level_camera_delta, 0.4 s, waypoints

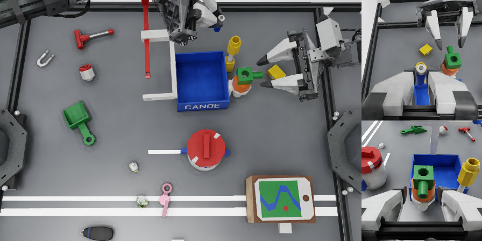R 179 680 313, -93 37 -7, -8 -1 100, 45. L 70 584 390, 81 58 -1, -4 4 -100, 13. Camera 821, -1 96 29, 100 1 0

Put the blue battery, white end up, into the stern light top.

R500499501500501500501 L541510503491495486487
